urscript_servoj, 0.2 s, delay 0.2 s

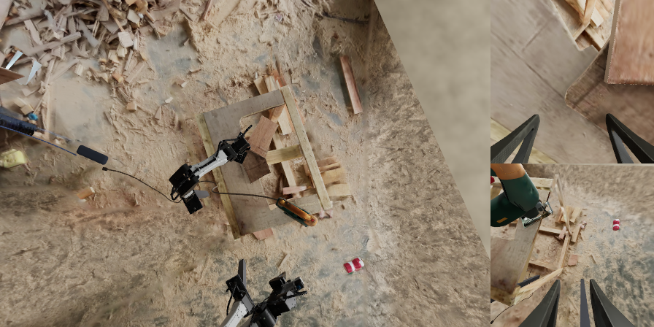R joints 5 56 56 -53 -4 5, 262 -277 903, 59 11 -80, 5 -99 -10, 40. L joints 9 100 68 -48 -7 -25, 339 383 760, 15 14 -98, 57 -82 -3, 90. Camera 280 156 2164, 6 10 -99, 88 -48 0
servoj([0.0824, 0.9808, 0.9747, -0.9220, -0.0679, 0.0866]) # right
rq_move(146) # right
servoj([0.1611, 1.7500, 1.1837, -0.8337, -0.1138, -0.4383]) # left
rq_move(11) # left

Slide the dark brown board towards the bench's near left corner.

rq_move(145) # right
servoj([0.2306, 1.8881, 1.3035, -0.8965, -0.0085, 0.0750]) # left
rq_move(13) # left
